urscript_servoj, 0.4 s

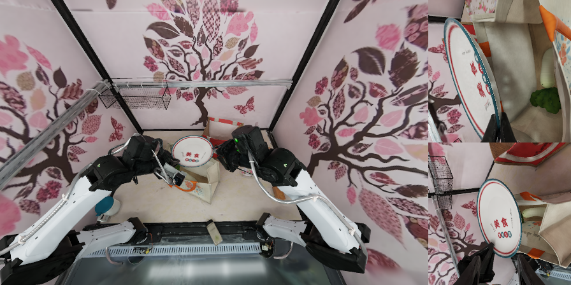R joints 44 70 94 -60 -2 89, 231 -81 387, 57 58 -59, -42 -41 -81, 44. L joints -41 68 84 -61 2 91, 234 98 323, 52 -48 -71, -52 47 -71, 3. Camera -57 -59 799, 64 -2 -77, -3 -100 0
servoj([0.7606, 1.2151, 1.6340, -1.0460, -0.0342, 1.5607]) # right
rq_move(139) # right
servoj([-0.7222, 1.1918, 1.4659, -1.0575, 0.0301, 1.5855]) # left
rq_move(247) # left

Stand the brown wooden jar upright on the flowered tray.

servoj([0.5540, 1.1785, 1.5937, -1.2880, -0.1950, 1.3220]) # right
rq_move(137) # right
servoj([-0.5347, 1.0229, 1.3888, -1.0745, 0.0793, 1.6299]) # left
rq_move(255) # left
